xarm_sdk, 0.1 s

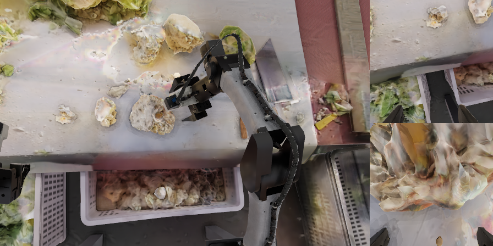R 436 -65 33, -12 52 -84, 91 39 11, 93. L 251 313 194, 39 -8 -92, -17 -99 1, 57. Camera 201 39 771, 23 -16 -96, -5 -99 15
right.set_servo_cartesian([435.5, -65.4, 32.8, 172.7, -31.6, 117.1])
right.set_gripper_position(844)
left.set_servo_cartesian([250.9, 312.8, 193.6, 179.2, -23.4, -9.4])
left.set_gripper_position(522)

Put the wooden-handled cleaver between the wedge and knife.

right.set_servo_cartesian([428.6, -100.7, 40.2, 176.9, -31.1, 104.7])
right.set_gripper_position(850)
left.set_servo_cartesian([250.8, 312.8, 193.3, 179.2, -23.4, -9.5])
left.set_gripper_position(523)
